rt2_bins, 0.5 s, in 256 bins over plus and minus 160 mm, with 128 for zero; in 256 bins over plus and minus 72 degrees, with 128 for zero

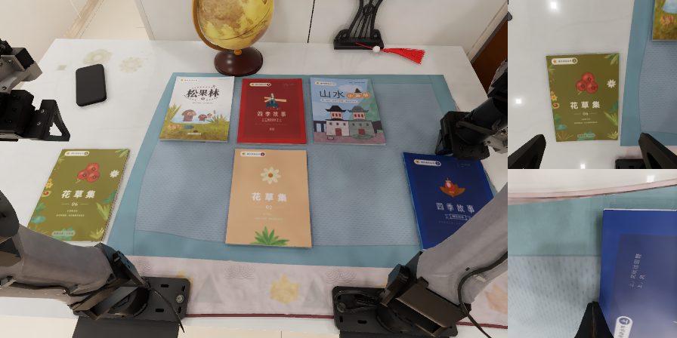R 337 -410 11, 17 -1 -99, -98 4 -17, 0. L 233 397 176, 24 -1 -97, 0 -100 1, 92. Camera -45 -5 545, 51 5 -86, 5 -100 -2

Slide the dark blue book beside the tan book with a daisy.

0 128 128 128 128 128 128 255 128 128 128 128 128 128 0
